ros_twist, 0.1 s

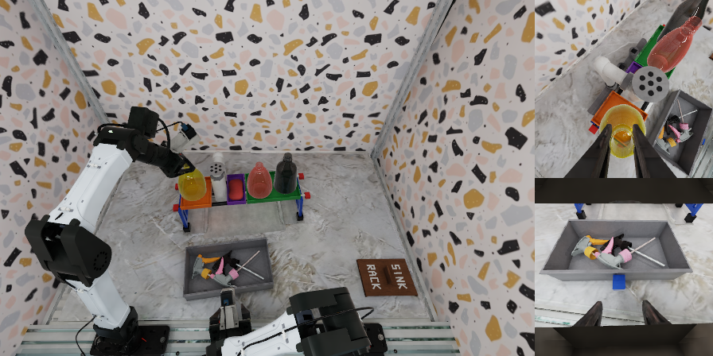R 63 27 74, 80 9 -59, 13 -99 2, 55. L 419 165 279, 39 -49 -78, -77 -64 3, 26. Camera -128 -58 873, 64 -2 -77, -1 -100 1

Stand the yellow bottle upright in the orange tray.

right_twist: {linear: {x: 0.000, y: 0.000, z: 0.000}, angular: {x: 0.00, y: 0.00, z: 0.00}}
right_gripper: {position: 0.056}
left_twist: {linear: {x: 0.002, y: 0.000, z: -0.012}, angular: {x: 0.00, y: 0.00, z: 0.00}}
left_gripper: {position: 0.014}
